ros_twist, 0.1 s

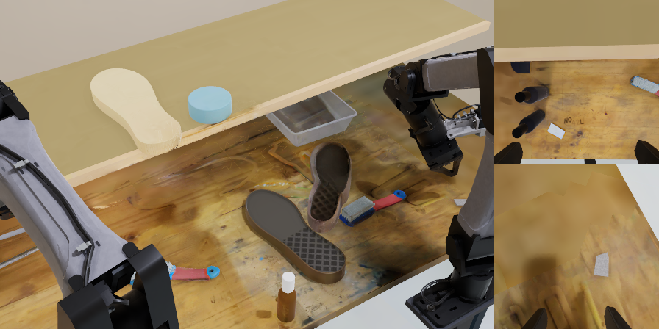R 220 -465 93, -16 -53 -84, -91 40 -8, 48. L 272 360 310, 44 1 -90, 1 -100 -1, 92. Camera -364 356 854, 66 -39 -64, -51 -86 0

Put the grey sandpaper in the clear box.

right_twist: {linear: {x: 0.008, y: -0.003, z: -0.001}, angular: {x: 0.02, y: -0.02, z: 0.02}}
right_gripper: {position: 0.048}
left_twist: {linear: {x: 0.000, y: 0.000, z: 0.000}, angular: {x: 0.00, y: 0.00, z: 0.00}}
left_gripper: {position: 0.092}
